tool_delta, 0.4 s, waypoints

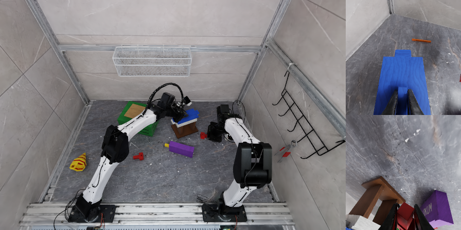R 214 772 501, -24 94 26, -16 23 -96, 20. L 86 727 625, 75 57 33, 40 1 -92, 12. Camera 877, 1 76 65, 100 -1 0

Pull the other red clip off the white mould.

R512500543506502499487 L500500500500500500494
